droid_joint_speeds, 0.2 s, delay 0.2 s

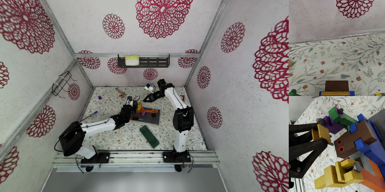R joints 12 112 106 -68 -58 -24, 372 -73 239, -5 85 -53, 69 -35 -63, 33. L joints -49 89 53 18 -38 -12, 366 31 216, 95 -18 -27, -20 -98 -2, 24. Camera -118 -61 887, 64 -1 -77, -1 -100 0

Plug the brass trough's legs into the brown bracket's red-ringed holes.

[0.00, 0.00, 0.00, 0.00, 0.00, 0.00, 0.62, -0.01, 0.01, -0.04, 0.05, -0.01, 0.00, 1.00]
